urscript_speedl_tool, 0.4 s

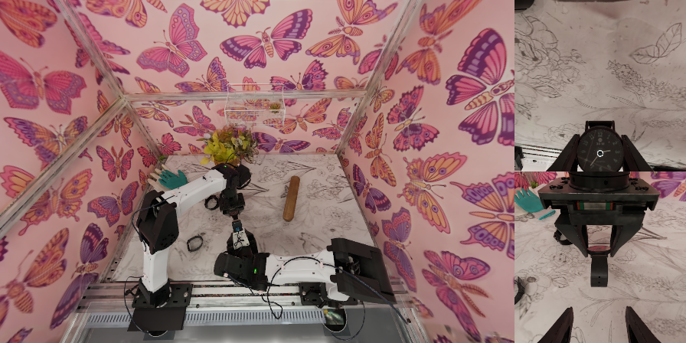R -76 667 234, -25 48 84, 96 0 28, 50. L -107 694 336, 3 99 -13, 96 1 27, 40. Camera 798, -1 77 64, 100 1 0

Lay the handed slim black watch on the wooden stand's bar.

speedl(in_tool([0.001, 0.000, 0.005, 0.00, 0.00, 0.00]), a=5) # right
rq_move(121) # right
speedl(in_tool([0.001, 0.003, -0.006, -0.01, 0.01, -0.02]), a=5) # left
rq_move(255) # left
